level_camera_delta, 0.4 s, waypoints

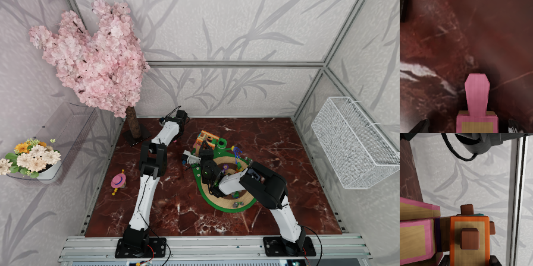R 24 734 543, -8 -6 99, 8 -100 -6, 31. L -176 867 692, -38 85 36, 70 1 72, 65. Camera 882, 0 77 64, 100 0 0

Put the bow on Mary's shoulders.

R502514500496501495469 L504503500501500500501
